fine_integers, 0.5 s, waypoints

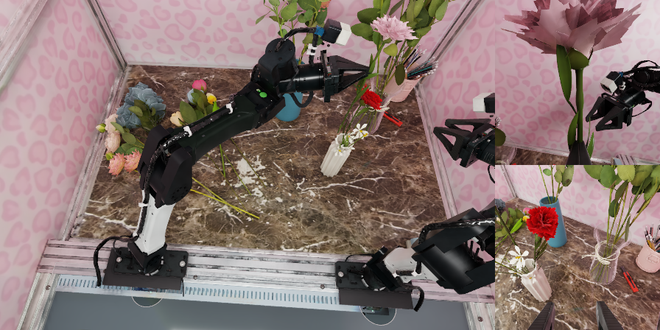R 282 -390 317, 75 54 -38, 58 -82 -2, 36. L 344 -186 412, 3 -98 18, -98 0 19, 0. Camera -122 28 871, 46 3 -89, 6 -100 0
28155,-38984,31689,-22441,-6946,-14985,3644,34398,-18578,41201,11697,-9353,11630,0

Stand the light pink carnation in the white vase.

28154,-38985,31686,-22448,-6962,-14994,3674,34119,-19664,41661,11484,-9308,12021,0
